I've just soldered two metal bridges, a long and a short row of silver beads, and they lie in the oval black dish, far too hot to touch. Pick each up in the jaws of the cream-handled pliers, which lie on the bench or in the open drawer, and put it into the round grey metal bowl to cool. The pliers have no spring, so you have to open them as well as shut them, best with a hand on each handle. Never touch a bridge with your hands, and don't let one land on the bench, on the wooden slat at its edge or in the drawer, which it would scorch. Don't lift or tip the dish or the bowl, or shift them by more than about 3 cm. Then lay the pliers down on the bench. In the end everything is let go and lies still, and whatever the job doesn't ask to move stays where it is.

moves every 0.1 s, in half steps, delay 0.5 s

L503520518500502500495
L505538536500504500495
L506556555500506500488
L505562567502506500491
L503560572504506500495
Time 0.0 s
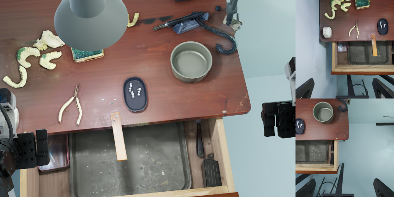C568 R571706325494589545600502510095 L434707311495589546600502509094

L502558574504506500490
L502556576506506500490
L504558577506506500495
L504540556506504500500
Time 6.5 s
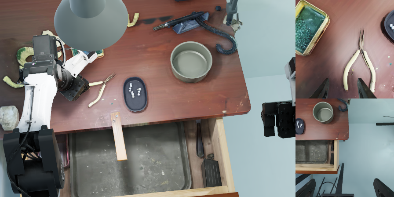C568 R571706325494589545600502510095 L453773375532589533572500431047

L502496500
hold
hold
hold
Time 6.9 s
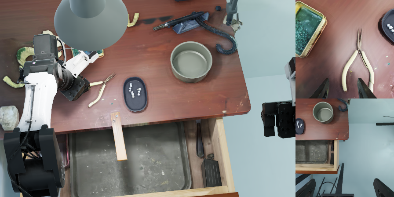C568 R571706325494589545600502510095 L454773375533589532571499429047

hold
L498506500
L498510498
L498514496
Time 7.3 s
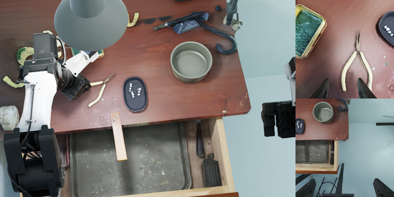C568 R571706325494589545600502510095 L455772375534588532571499429047

L496520494
L498520494
L498520494
L498520496
L498518496
L496518494
L496516496
L496518496
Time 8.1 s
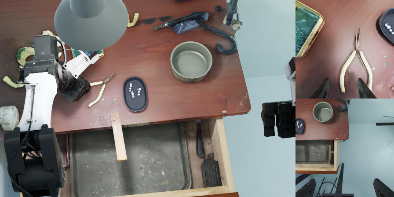C568 R571706325494589545600502510095 L455774374534589531571498429047

L496518498
L496516500
L496518500
L496520498
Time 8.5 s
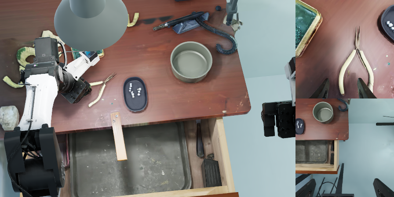C568 R571706325494589545600502510095 L455776374534589531570498429047

L496524496
L496524496
L496522496
L496522496
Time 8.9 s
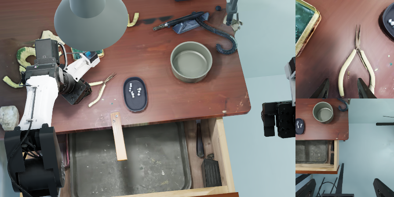C568 R571706325494589545600502510095 L455777374534588532570499429047

L496522496
L496522498
L496524498
L496526496
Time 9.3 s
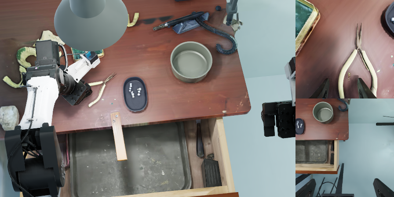C568 R571706325494589545600502510095 L455779374534588532570499429047

L496528494
L500500500500500500500
L500500500
hold
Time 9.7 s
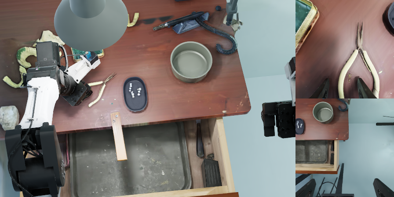C568 R571706325494589545600502510095 L455780374534588533570499429047

hold
L500502498500500500476
L500502498500500500476
L500502498500500500465
